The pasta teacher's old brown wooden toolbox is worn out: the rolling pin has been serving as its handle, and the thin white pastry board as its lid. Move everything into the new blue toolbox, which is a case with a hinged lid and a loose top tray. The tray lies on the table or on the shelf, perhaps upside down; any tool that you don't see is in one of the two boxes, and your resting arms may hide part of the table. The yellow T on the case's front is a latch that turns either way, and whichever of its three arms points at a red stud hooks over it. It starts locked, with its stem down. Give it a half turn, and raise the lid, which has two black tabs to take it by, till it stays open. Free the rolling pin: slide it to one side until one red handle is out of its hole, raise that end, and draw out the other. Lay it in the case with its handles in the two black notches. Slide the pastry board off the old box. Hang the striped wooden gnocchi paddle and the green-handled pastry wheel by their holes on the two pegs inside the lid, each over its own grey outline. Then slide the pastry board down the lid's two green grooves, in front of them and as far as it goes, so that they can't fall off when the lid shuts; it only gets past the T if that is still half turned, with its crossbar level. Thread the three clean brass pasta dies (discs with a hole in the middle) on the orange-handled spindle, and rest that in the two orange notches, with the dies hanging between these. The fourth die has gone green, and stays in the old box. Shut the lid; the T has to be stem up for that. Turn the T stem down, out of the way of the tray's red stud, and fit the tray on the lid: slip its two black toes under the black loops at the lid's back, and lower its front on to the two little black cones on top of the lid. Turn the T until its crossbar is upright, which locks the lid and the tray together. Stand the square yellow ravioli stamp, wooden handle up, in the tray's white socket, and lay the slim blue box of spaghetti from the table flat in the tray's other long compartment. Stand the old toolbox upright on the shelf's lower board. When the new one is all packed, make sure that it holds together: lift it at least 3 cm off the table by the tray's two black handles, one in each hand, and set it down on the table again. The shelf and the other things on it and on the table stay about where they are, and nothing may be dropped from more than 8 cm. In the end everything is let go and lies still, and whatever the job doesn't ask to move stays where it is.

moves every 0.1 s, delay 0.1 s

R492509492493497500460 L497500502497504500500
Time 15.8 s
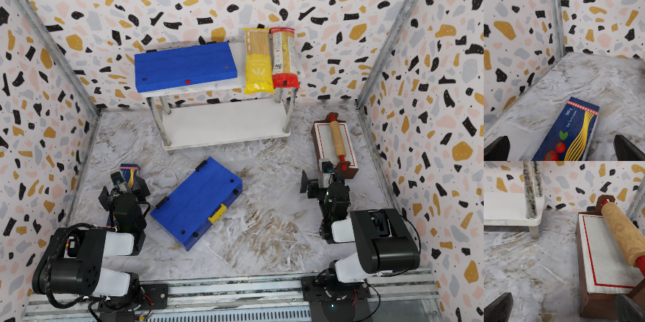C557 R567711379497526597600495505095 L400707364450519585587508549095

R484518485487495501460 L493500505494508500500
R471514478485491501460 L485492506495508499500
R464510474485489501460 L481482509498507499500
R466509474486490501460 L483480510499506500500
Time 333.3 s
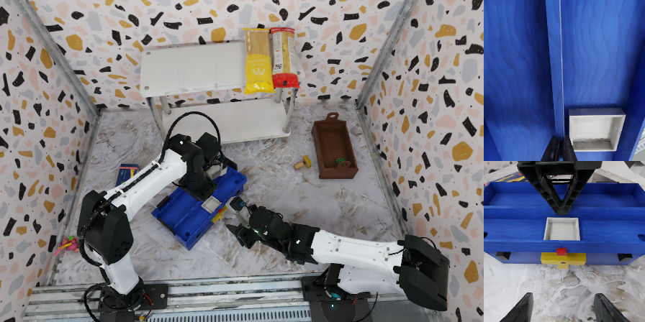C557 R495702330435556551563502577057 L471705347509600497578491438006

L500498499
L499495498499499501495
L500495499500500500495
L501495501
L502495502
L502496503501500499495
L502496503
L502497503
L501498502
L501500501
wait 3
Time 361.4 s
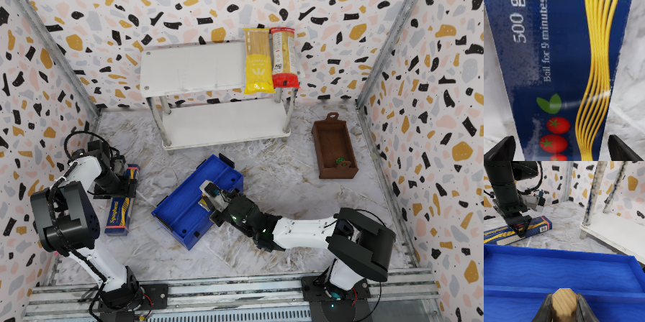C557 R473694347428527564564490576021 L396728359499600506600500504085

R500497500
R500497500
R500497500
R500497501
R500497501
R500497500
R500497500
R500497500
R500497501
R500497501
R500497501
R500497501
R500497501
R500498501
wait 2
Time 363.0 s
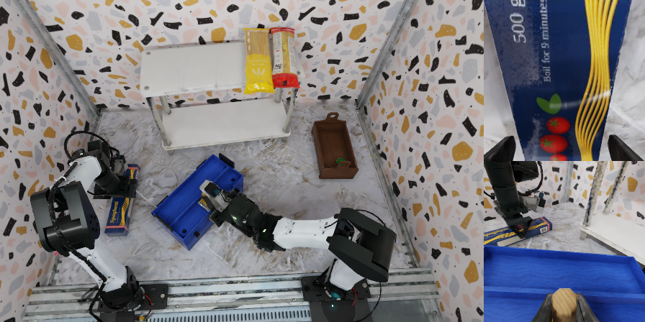C557 R472694347428526564564491576021 L396728359499600506600500504085

hold
R499501501501500501490
R499503501501500502490
R499506500
R499511500
R500517499
R501524498498500498490
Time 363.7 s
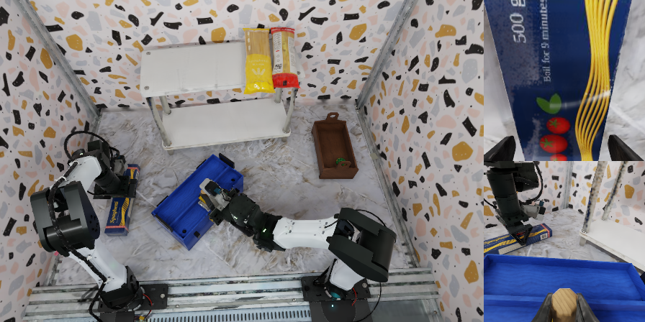C557 R472691348427522565565492576021 L396728359499600506600500504085

R502525498497500497490
R502524497497500496490
R501521497497500497490
R501520498497500497490
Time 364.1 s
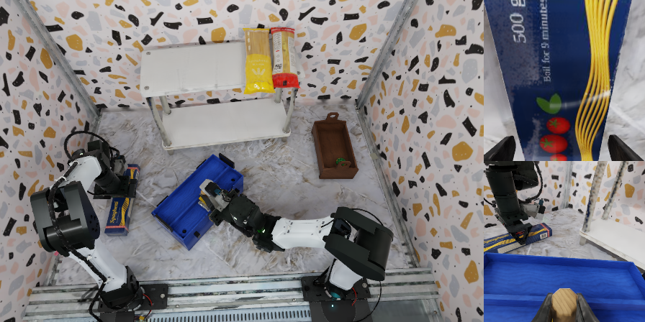C557 R472692348427522565565492576021 L396728359499600506600500504085

R501520498497500497490
R501519498497500497490
R501519498497500497490
R501517498498500497490
R500511498
R499504499
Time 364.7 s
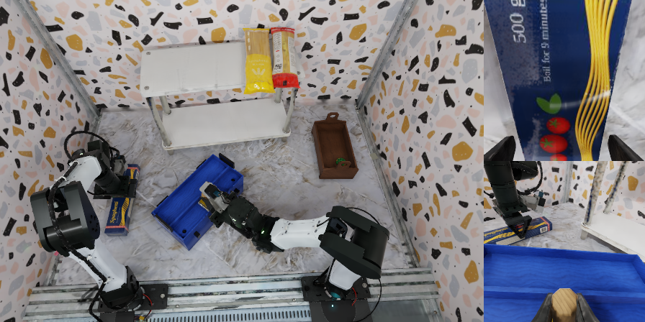C557 R472697347428526564564491576021 L396728359499600506600500504085

R498499500
R497499500
R497499501
R498499501
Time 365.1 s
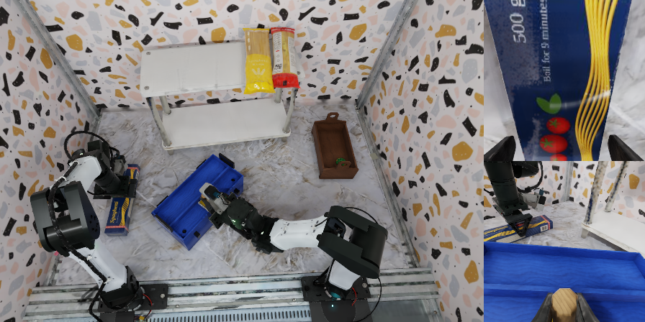C557 R472697347428526564564491576021 L396728359499600506600500504085

R498499501
R498499500
R498499500
R498499500
R498499500
R498499500
R498499500
R498499500
hold
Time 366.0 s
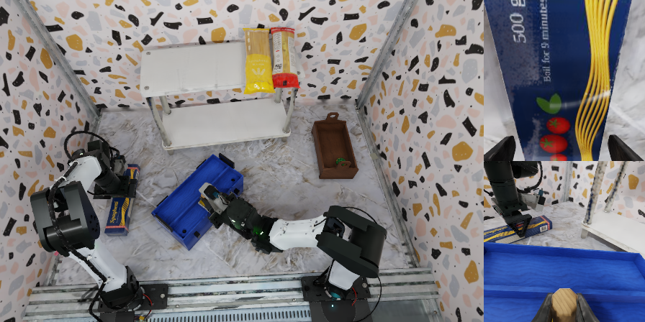C557 R471697347428525565565491576021 L396728359499600506600500504085

hold
hold
R505499496499500499520 L500500500500500500460
R510498493499500498520 L500500500500500500460
R517494489498501497518 L500500499500500500460
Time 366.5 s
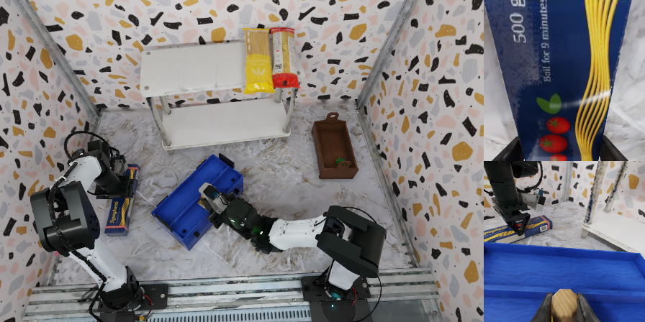C557 R471698347428526564564491576030 L396728359500600506600500504061

R524488486498503498500 L499499499500500500460
R535483487498508498500 L499500499500500500460
R543484490498514498500 L499500499500500500460
R550488498497520498500 L499499499
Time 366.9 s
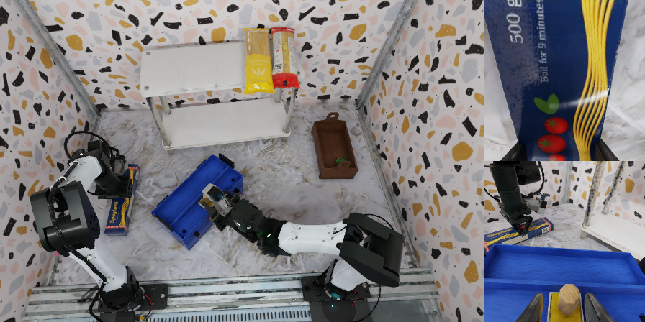C557 R476691343429525565566492575040 L396728359500600506600500504056

R554493506497525499500 L500499498
R544503509497522497500 L500499498499500500490
R546505511497523497500 L500495497
R548503512497524497500 L500491496498500499490
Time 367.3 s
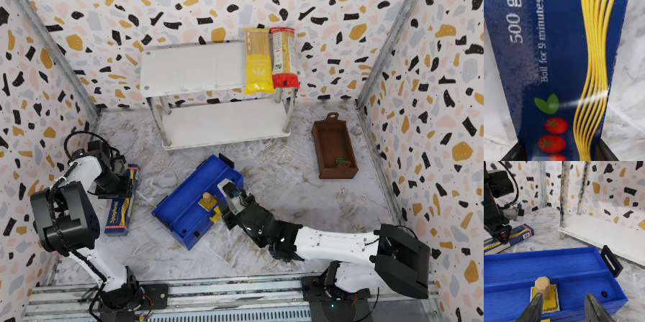C557 R487684344441525577579494561040 L396728359500600506600500504056

R541501509498519498500 L500491497
R544496511498520500500 L500485496
R547496514498523500500 L501479497
R539497511498519500500 L500480498
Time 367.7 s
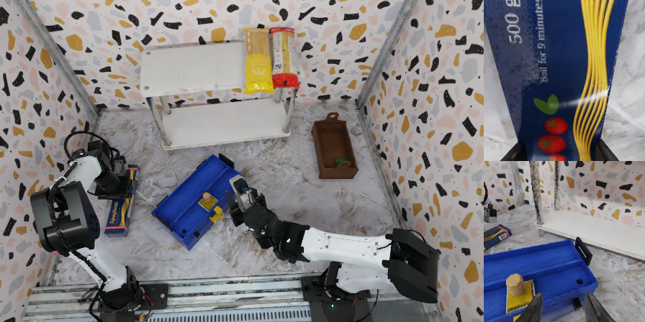C557 R496683347455527585588495547040 L397728358500600504600500504056

R543493514499521501500 L501474500
R546491516499523502500 L500468503502501501490
R553489519499527502500 L502460505503504501490
R556489519499529503500 L504454508505506501490
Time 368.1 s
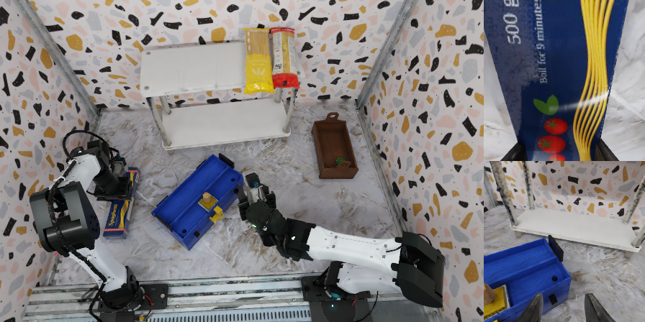C557 R506681351472528592595497530040 L397725355502600499600498504056

R557492518499529502500 L513452510506511500490
R558495517499529502500 L521453509505516500490
R557497516498529501500 L529455507504519499490
R556497514498529502500 L532456506504520499490
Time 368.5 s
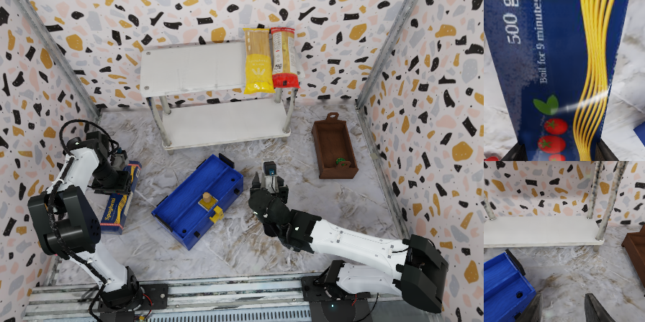C557 R519678358495529596600501505040 L400716356501600500600499494056

R554500513498529501500 L533456505504520498490
R554505512498529500500 L534455504505520498490
R554509511497530499500 L536454504505520497490
R554509510497530499500 L539454503505519497490
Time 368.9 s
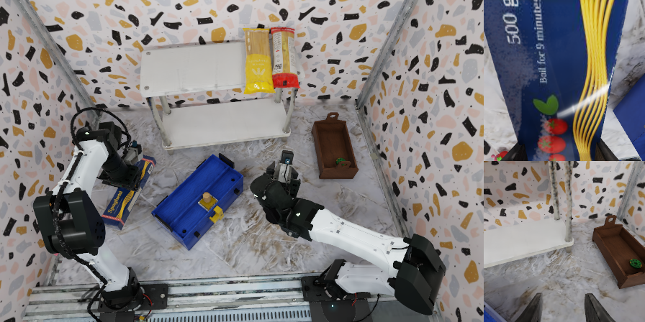C557 R533677364520531593597505478040 L410707358501600499597499474056

R553508508497529499500 L541455502506517497490
R554508506498529499500 L541457502506516496490
R553509505497529499500 L542459500506514496490
R552510504497529499500 L542459500506512496490
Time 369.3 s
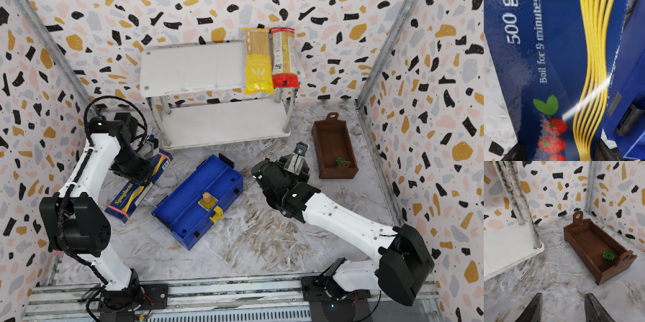C557 R545679370543535583587506452040 L422699359502600500590498457056

R551511502497529498500 L543462499506510497490
R551512500497529498500 L543465498506509496490
R551512499496529497500 L543469497505506496490
R550512498496528497500 L543472497505504496490
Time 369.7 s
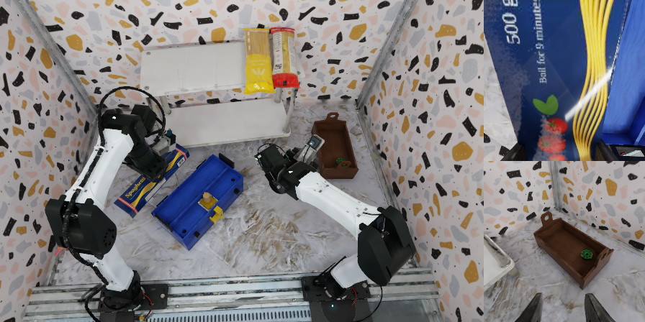C557 R559683376565540565568507427040 L436689359503600504583500443056

R549512496496528497500 L544475498505502496490
R548513494495528496500 L545479498505502496490
R546513493495528496500 L542483499505501496490
R546514492494527496500 L539484500505500496490
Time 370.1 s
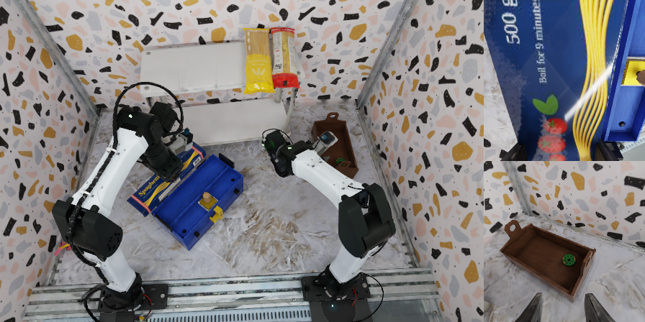C557 R571688380579543543544508411040 L449684356504600506579500438056

R545515491493527496500 L533488501504499497490
R542515490492525497500 L527491503503498497490
R531511488492518497500 L518494505503498498490
R526510486491515498500 L513496506502498498490
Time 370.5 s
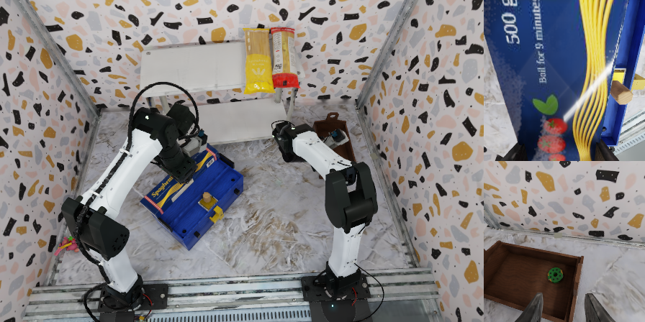C557 R581693383587543524523508403040 L457684355505600506578500437056

R523508487491513498500 L510496506502499498490
R522508491492512498500 L510496506502499498490
R522509489491511498500 L510496506503500498490
R518507487490509498500 L510494506503500498490
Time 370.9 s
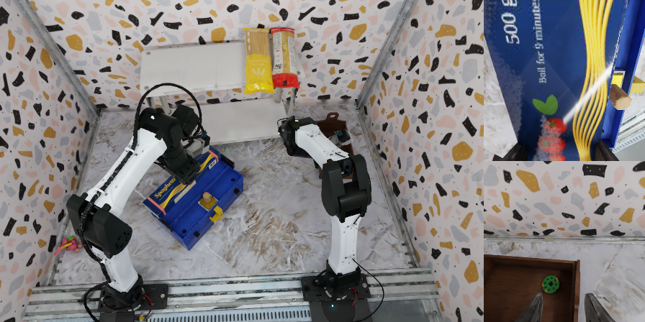C557 R586697384589544512509509401040 L458686355504600504578499438056

R514505487490506498500 L509495506503500498490
R512506487490505498500 L508497506502499498490
R511507487490504498500 L507498506
R512508489490504498500 L507499506502499499490
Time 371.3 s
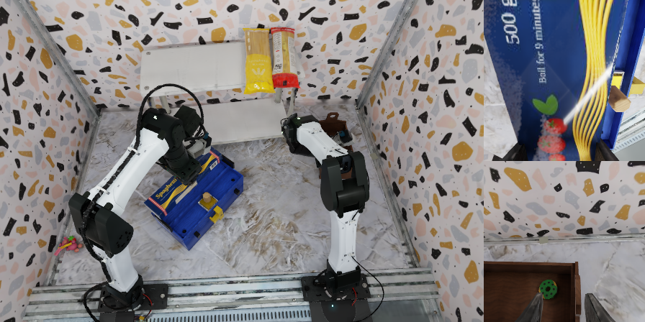C557 R588699385589545508505508400040 L459686355503600503578499438056

R512508489490503498500 L507500506501499499490
R511505488491503497500 L507500506
R509503488491502497500 L507498506
R508502488491501497500 L506495505503500498490
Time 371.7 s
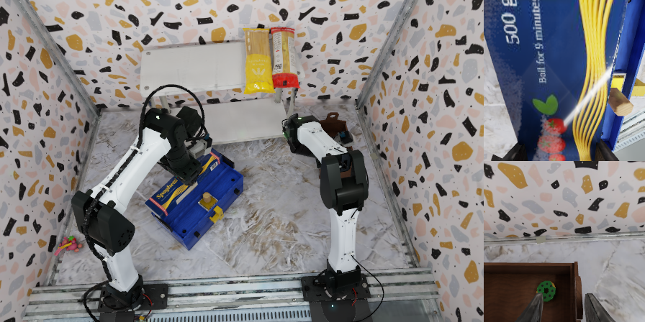C557 R589701385589545506503508400040 L459688355503600501578499438056

R508501488491501497500 L506494505503500498490
R508501488491501498500 L506493505503500498490
R508501488491501498500 L506493505503500498490
R507501489491501498500 L506494505503500498490
R506501490492501498500 L504495504503500498490
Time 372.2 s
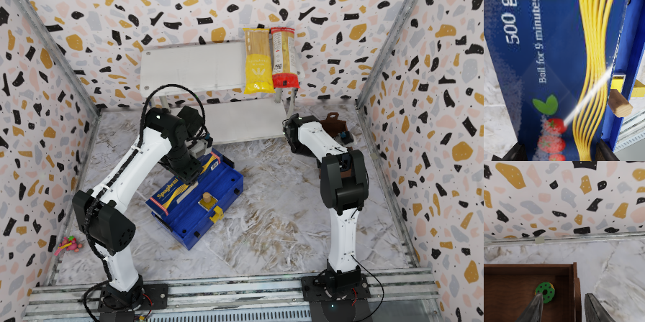C557 R590701384589545504502505400040 L460687356503600503578499438056

R503501493494500498500 L503498503
R501501495496500499500 L502498502
R501500498 L501498502
L501498501
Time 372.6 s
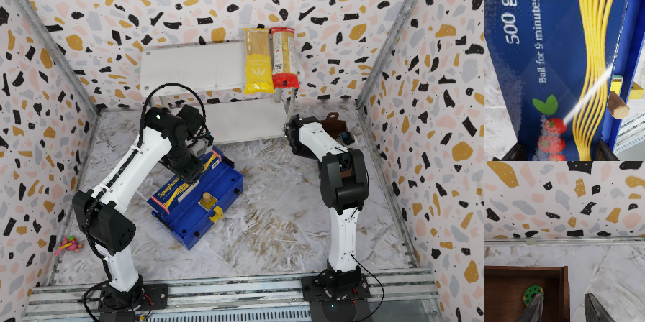C557 R591701382590544501501500400040 L460687356504600503578499438056

hold
hold
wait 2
R500506502502500500492 L502502498499500500490
R501513504502499500492 L503504497498500501490
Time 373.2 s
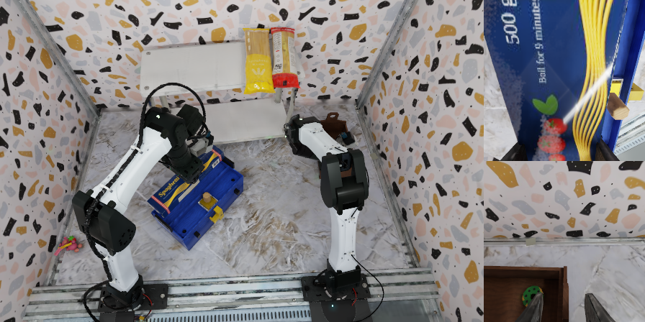C557 R591701382590544501501499400038 L460687357504600504578500438056

R502520503502499500495 L503504497
R502522504 L502504498
R502516505503500500500 L500504499
R501513505503499500500 L499504499
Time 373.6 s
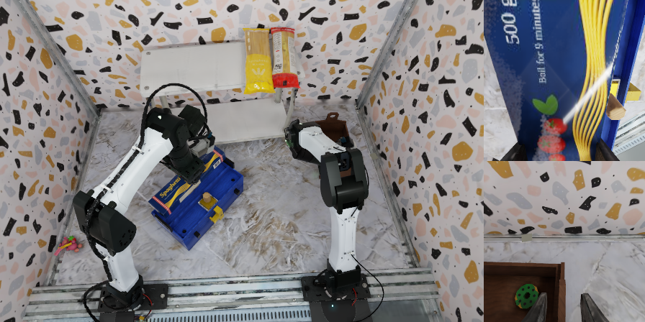C557 R592707381590544500501498400032 L461687356504600504578500438056

R501511504 L499504499
R501510503 L499504499
R501509504 L499504499
R501508505502500499500 L499503499
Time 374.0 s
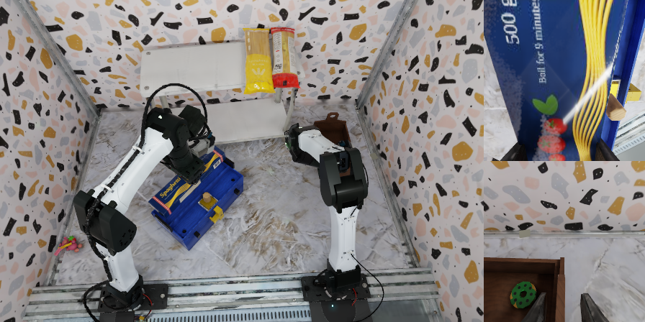C557 R592711381590544500501499400032 L461687356504600504578499438056

R501508504 L499502499
R501508504
R501506504
R501505504502499499500
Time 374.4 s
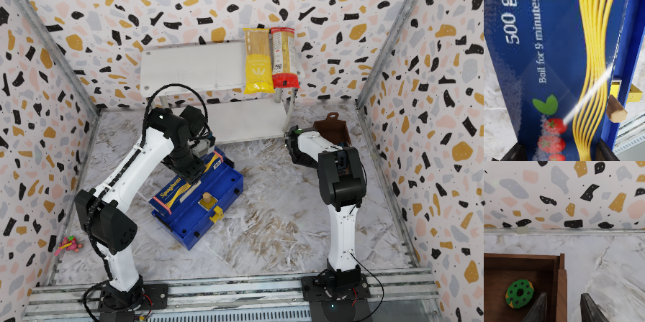C557 R592714381590544500501497400032 L461688356503600503578499438056

R501504503
R501502504
R501500504
R501499504
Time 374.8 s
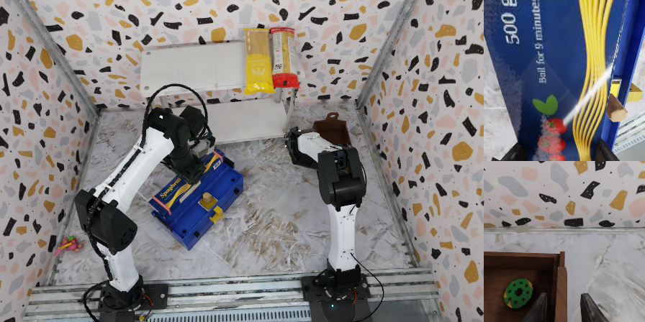C557 R593715381590544500501498400032 L461688356503600503578499438056

R501499503
R501499503
R500499503
R500499502
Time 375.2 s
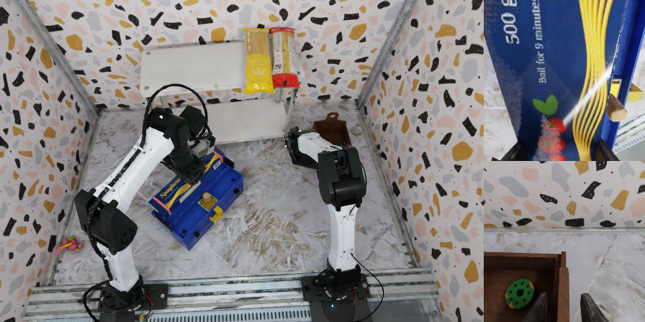C557 R593715381590543500501499400032 L461688356503600503578499438056

R500499502
hold
hold
hold
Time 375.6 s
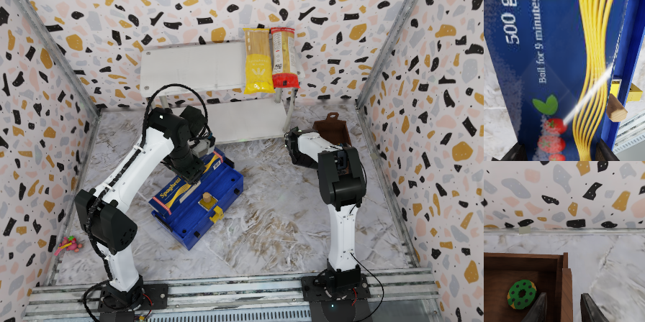C557 R593715381590543501502499400032 L461688356503600503578499438056

R499499501501500501468 L500504501
R499500501501500501468 L501509503501500499490
R499499501500500501487 L501513503
R499499500500500500495 L501516502
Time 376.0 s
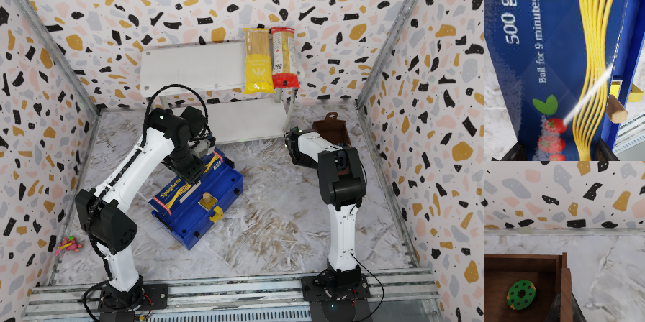C557 R593715382590543501502499400006 L461690356503600502578499438056

R499493499500500500495 L501514502
R499487499499500500495 L501512502
R499480498 L501510501503500498490
R499473497498500500495 L501507501503500498490
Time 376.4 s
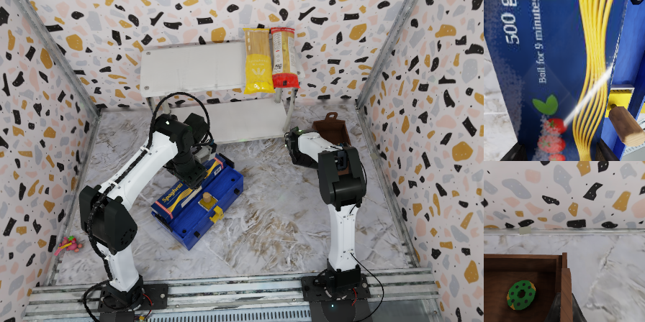C557 R593714382590543501502499400006 L461696356501600499578498438056

R499464499 L501500500503500498490
R499455502500498500495 L500495500504500498490
R502450504502493501495 L499493500503500498490
R504447505505488501495 L499493499503500498490
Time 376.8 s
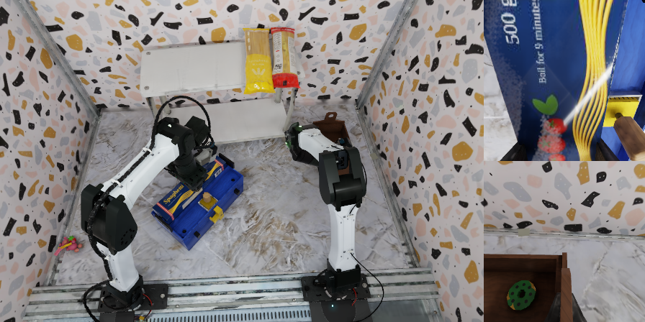C557 R593709382590543499504490401006 L461699356501600499578498438056

R508446498507482501495 L499492499503500498490
R511450494508478501495 L499492498503500498490
R512456491507476501495 L499492498503500498490
R511459494507476501495 L499493499
